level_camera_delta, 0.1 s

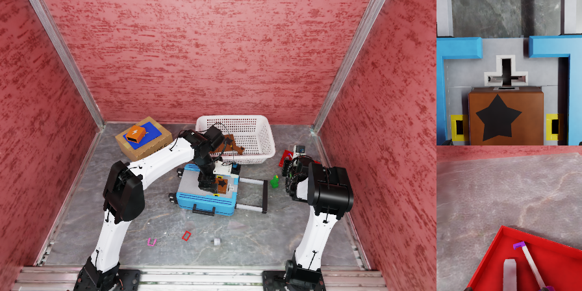R 342 834 613, 7 40 91, 100 3 -8, 41. L 6 757 453, 35 93 -6, -17 1 -98, 79. Camera 882, 1 77 64, 100 -1 0

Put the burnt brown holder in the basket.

R500500500500500500501 L502522504500498503500
